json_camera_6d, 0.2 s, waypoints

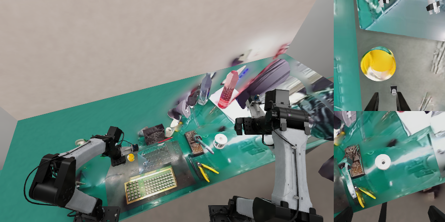R 338 70 663, 2 20 98, 100 -2 -1, 95. L -241 272 877, 17 57 81, 33 74 -59, 24. Camera 876, -2 -65 -76
{"right": {"position": [0.338, 0.070, 0.663], "rotation": [-0.018, -0.980, 0.196, 1.000, -0.021, -0.015], "gripper": 0.095}, "left": {"position": [-0.241, 0.272, 0.877], "rotation": [0.928, -0.367, 0.062, 0.331, 0.737, -0.589], "gripper": 0.024}}

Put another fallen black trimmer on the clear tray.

{"right": {"position": [0.338, 0.070, 0.663], "rotation": [-0.018, -0.980, 0.196, 1.000, -0.021, -0.015], "gripper": 0.095}, "left": {"position": [-0.239, 0.283, 0.890], "rotation": [0.928, -0.367, 0.065, 0.331, 0.732, -0.596], "gripper": 0.025}}
